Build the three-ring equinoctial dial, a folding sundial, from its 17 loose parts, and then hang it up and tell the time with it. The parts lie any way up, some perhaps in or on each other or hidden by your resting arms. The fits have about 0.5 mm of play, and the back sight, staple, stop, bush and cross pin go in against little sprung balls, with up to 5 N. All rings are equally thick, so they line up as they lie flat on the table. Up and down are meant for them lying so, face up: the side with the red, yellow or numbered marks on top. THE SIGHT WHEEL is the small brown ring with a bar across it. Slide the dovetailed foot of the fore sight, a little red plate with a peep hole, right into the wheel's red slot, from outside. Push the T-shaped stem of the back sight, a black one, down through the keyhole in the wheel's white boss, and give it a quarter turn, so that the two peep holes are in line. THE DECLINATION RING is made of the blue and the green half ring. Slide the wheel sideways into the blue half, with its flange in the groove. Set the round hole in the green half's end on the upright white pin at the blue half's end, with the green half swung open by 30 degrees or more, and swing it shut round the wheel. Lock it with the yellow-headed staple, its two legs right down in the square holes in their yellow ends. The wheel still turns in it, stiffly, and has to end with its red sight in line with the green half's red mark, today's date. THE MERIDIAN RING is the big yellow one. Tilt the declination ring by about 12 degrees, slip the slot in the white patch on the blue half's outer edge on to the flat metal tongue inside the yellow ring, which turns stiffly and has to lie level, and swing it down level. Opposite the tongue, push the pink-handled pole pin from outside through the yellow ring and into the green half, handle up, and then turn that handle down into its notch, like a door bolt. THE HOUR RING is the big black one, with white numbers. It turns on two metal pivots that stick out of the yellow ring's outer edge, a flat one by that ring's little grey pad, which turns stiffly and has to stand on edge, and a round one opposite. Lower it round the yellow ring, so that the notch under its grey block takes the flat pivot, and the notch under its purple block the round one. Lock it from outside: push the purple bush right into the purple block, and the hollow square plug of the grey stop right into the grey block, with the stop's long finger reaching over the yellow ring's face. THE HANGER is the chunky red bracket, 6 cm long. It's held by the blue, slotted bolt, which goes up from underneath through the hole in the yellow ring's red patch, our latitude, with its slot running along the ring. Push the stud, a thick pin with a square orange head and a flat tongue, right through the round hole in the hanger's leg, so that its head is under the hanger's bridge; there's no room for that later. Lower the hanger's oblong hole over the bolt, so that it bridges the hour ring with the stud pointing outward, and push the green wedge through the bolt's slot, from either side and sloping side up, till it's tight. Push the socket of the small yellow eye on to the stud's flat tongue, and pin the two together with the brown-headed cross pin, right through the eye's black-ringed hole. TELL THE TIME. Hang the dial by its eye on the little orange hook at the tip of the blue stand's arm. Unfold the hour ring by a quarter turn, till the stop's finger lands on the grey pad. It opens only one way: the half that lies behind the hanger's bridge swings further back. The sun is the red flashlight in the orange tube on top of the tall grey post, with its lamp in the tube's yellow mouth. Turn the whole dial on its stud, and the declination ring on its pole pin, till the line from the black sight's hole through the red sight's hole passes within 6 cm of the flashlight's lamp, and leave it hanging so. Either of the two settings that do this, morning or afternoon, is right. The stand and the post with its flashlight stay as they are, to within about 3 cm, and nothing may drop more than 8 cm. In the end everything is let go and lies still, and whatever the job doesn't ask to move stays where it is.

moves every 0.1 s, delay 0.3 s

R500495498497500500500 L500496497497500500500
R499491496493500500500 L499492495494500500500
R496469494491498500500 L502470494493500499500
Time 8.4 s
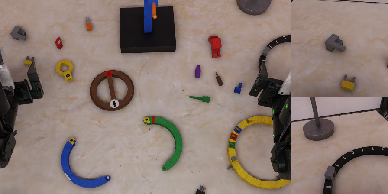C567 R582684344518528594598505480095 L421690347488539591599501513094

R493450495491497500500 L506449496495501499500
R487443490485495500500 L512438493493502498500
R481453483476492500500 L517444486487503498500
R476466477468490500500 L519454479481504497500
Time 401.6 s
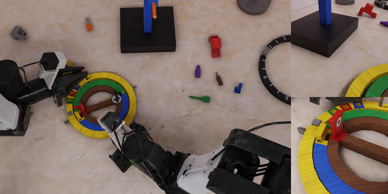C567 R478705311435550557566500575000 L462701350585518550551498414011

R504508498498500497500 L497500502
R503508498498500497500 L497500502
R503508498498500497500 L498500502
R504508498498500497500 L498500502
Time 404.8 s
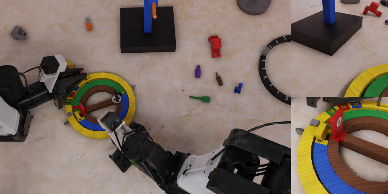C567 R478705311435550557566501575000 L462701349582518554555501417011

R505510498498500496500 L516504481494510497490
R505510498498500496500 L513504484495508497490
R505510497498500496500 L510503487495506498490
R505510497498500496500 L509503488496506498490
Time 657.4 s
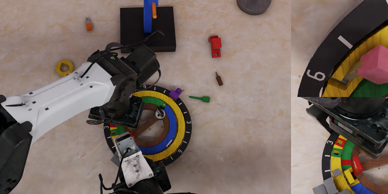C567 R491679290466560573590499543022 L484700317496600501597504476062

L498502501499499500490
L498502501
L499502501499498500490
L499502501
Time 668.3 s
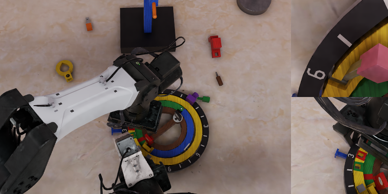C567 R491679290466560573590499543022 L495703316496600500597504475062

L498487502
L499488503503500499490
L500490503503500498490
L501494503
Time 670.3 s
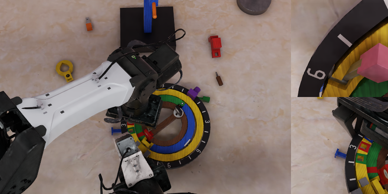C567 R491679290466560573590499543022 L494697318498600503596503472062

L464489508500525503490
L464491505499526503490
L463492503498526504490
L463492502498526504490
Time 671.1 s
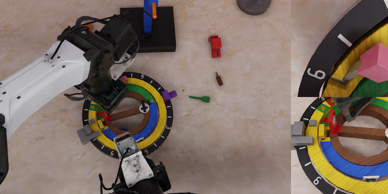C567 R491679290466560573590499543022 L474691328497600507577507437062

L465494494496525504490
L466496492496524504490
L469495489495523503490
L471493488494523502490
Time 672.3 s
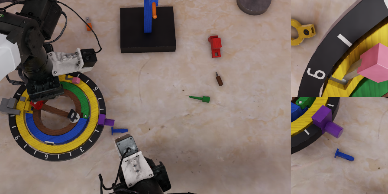C567 R491679290466560573590499543022 L446681331497599510527510404062

L491500482492509497490
L494501482493507497490
L495501482493506497490
L495500483493506497490
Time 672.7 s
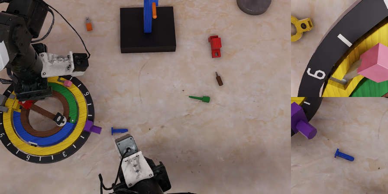C567 R491679290466560573590499543022 L443679330499600509518509402062

L494500483493506497490
L495501484493504497490
L498502485494503497490
L500502485494502497490
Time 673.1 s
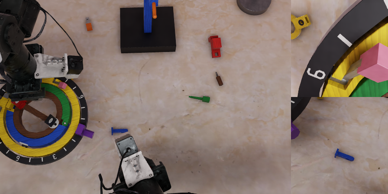C567 R491679290466560573590499543022 L440678329500600508512508401062

L501503485494501497490
L501504485493501498490
L501504486493501498490
L500504487494500498490
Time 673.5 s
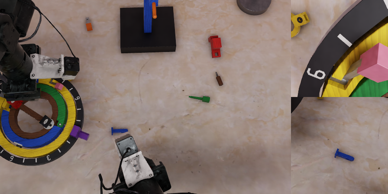C567 R491679290466560573590499543022 L439677329500600508509508401062

L500503491495500499490
L500502494
L501500498
hold
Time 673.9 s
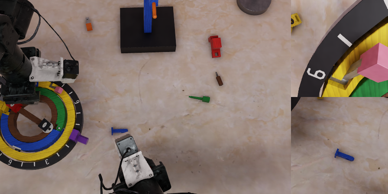C567 R491679290466560573590499543022 L439678326502600504509504400062

hold
hold
hold
hold
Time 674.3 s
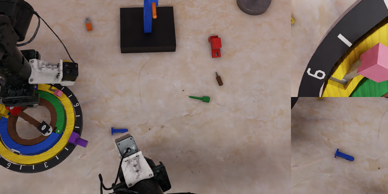C567 R491679290466560573590499543022 L439678325502600502509502400061

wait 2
R501503501497496497500
R501507502494491494500
R502510505491486490500
R504510508489482488500
R505510508488478489500
R504509506487475490500
R503509505487472492500
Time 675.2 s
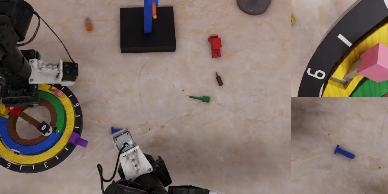C567 R492682292466566567587496548022 L439678325502600502509502400062

R503511504488470494500
R502511503489469497500
R501510502490467500500
R498508503491466504500
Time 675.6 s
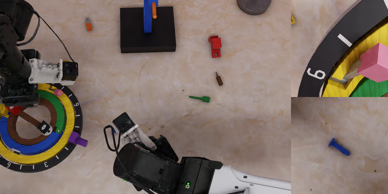C567 R495685297462577552577495564022 L439678325502600502509502400061

R496507504493466507500
R496508504495466510500
R496511502496466512500
R496511502498467515500
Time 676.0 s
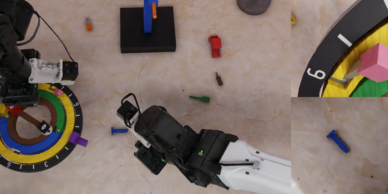C567 R498689303454582533559501580022 L439678325502600502509502400061

R495508503500468517500
R495505504503469520500
R495503505505471522500
R496502504507473524500
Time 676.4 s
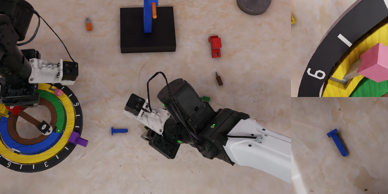C567 R501694307442580516537509592022 L439678325502600502509502400061

R496501503508475523500
R495497499507480520500
R494496498507483518500
R496496497506486516500
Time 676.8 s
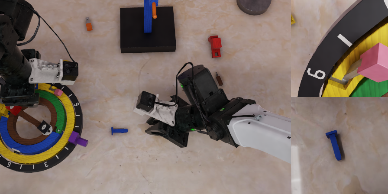C567 R503698312428569504516510598022 L439678325502600502509502400061

R498499498504488514500
R500500499503489513500
R499498497502491510500
R500498497502492510500
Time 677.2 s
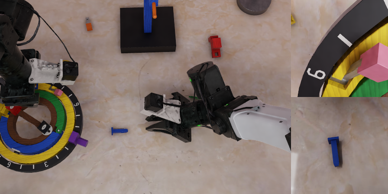C567 R502699314419559499502504600022 L439678325502600502509502400061

R500498498502492510500
R500499497500493509500
R500499496499494507500
R498495495499495506500
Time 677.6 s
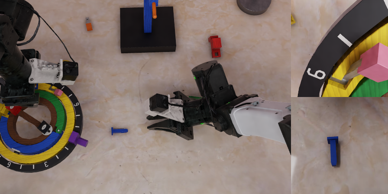C567 R503700315416554497496500600022 L439678325502600502509502400061

R498494495499496505500
R498495496499497505500
R498495496499497505500
R499496497499497504500
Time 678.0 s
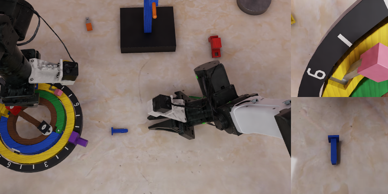C567 R503701315414551495494500600022 L439678325502600502509502400061

R500499497499498502500
R500500497
hold
hold
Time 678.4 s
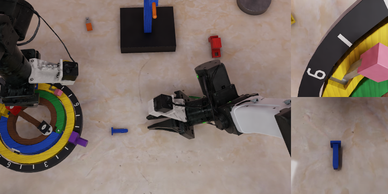C567 R503700315413548493492499600022 L439678325502600502509502400061

hold
R492505499
R484508499
R478512499
R473513500
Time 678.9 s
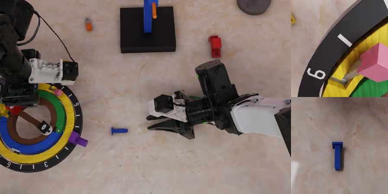C567 R503700315412547492491499600022 L439678325502600502509502400061

R474510505502503500500
R476507508503504500500
R484502510503505500500
R486501510503505500500
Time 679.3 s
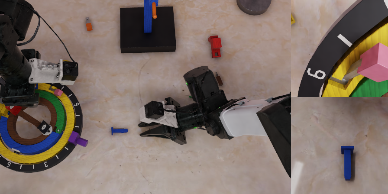C567 R497704311413547488488502599022 L439678325502600502509502400061

R487501510503504500500
R487503508502503500500
R487504507502503499500
R490502507502503499500
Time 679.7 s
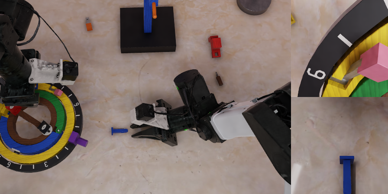C567 R493706312412547489489502599022 L439678325502600502509502400061

R490501507502503499500
R490502507502503500500
R491502507502503499500
R491503506502503499500
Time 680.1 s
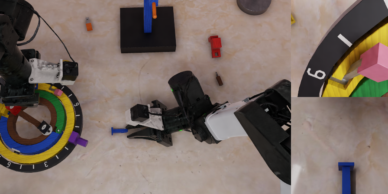C567 R490708312412547489488502599022 L439678325502600502509502400061

R490502506502503499500
R491501506502503499500
R493501506502503499500
R495500507502503500500
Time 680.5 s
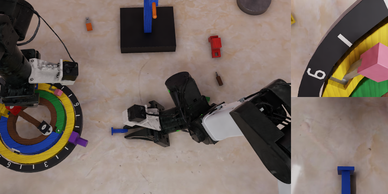C567 R488708312412547489488502599022 L439678325502600502509502400061

R496499508502503500500
R496500507502503499500
R497500507502503499500
R497500505502503499500
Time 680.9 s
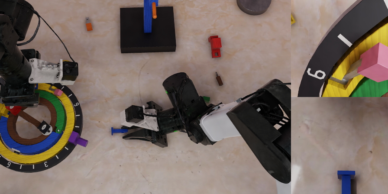C567 R487709311412547489488501599022 L439678325502600502509502400061

R498500503
R499500502
hold
hold
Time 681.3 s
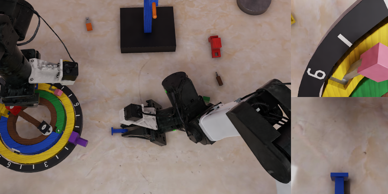C567 R487709313412548492491500600022 L439678325502600502509502400061

hold
R500500500500500500478
R500500500500500500478
R500500500500500500493
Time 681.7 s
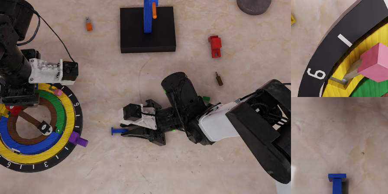C567 R486709313413548493491500600022 L439678325502600502509502400061

R500500500500500500494
R500500500500500500494
hold
R501496499499500500494
R502491498498500499494
R504482498499500498494
R506473498500500497494
R514470498503500493494
R521471499507500490494
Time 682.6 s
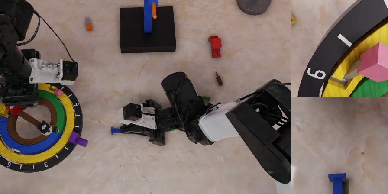C567 R487709313413548492492500600007 L439678325502600502509502400061

R528478497510499485494
R532484497511499481494
R532490496511498479494
R529492495512497477494
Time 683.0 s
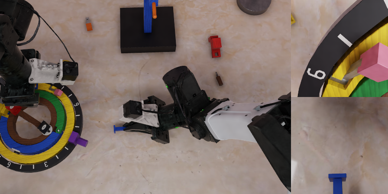C567 R489701312416554494492498600007 L439678325502600502509502400061

R527494495512495476494
R526494495513494476494
R523494494513493476494
R523493493513492476494
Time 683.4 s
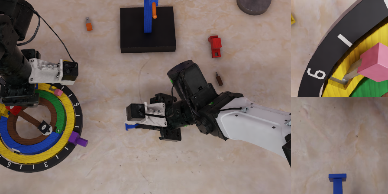C567 R497697313428569501490489599007 L439678325502600502509502400061

R521493494513491476494
R521492496513491476494
R520492497513490476494
R519492497513490476494
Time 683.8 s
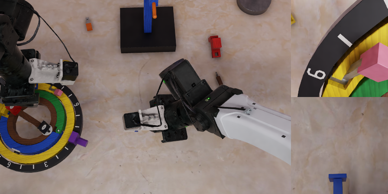C567 R501696312445583506480480596007 L439678325502600502509502400061

R517492497513489476494
R517494497512489475494
R516497498511489475494
R516501499510488474494
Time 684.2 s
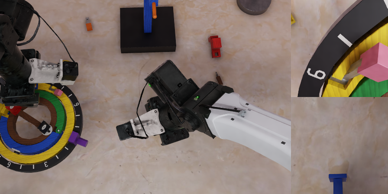C567 R503694312463592513467474591007 L439678325502600502509502400061

R516503499510488473494
R516502498510487473494
R514500499510487474494
R513499500510487474494
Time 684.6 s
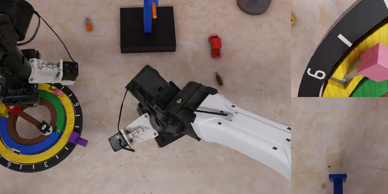C567 R504692312481596522452471583007 L439678325502600502509502400061

R512499501510487474494
R511500501510486474494
R510500501509486473494
R508500502509486473494
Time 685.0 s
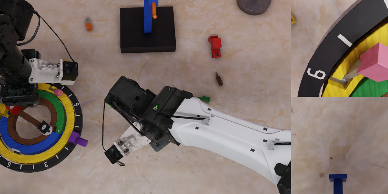C567 R503693312496596529438475574007 L439678325502600502509502400061

R503501502509486474494
R500501502509486475494
R500505502507488478494
R501508502506490481494
